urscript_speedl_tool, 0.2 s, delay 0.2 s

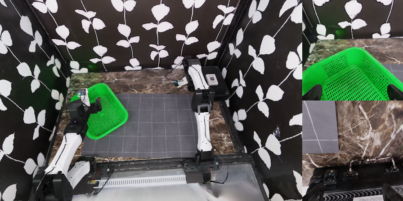R 289 898 698, 33 94 12, -7 -10 99, 81. L -343 761 493, -5 36 93, 100 1 5, 93. Camera 979, 0 84 54, 100 0 0

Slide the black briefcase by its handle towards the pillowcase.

speedl(in_tool([0.000, 0.000, 0.000, 0.00, 0.00, 0.00]), a=5) # right
rq_move(29) # right
speedl(in_tool([0.000, 0.000, 0.000, 0.00, 0.00, 0.00]), a=5) # left
rq_move(0) # left
